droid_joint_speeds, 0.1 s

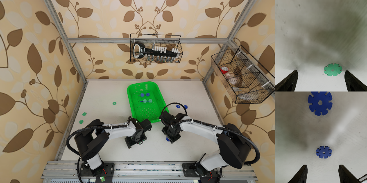R joints 42 87 51 -52 0 100, 182 -142 41, 0 2 -100, -85 -53 -1, 54. L joints -56 97 54 -46 0 -82, 158 77 18, 1 -1 -100, 45 -89 1, 83. Camera -114 63 882, 64 0 -77, 0 -100 0

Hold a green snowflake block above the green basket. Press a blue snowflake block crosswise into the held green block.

[0.00, 0.04, -0.12, 0.15, 0.00, -0.01, 0.43, 0.00, 0.00, 0.00, 0.00, 0.00, 0.00, 0.12]
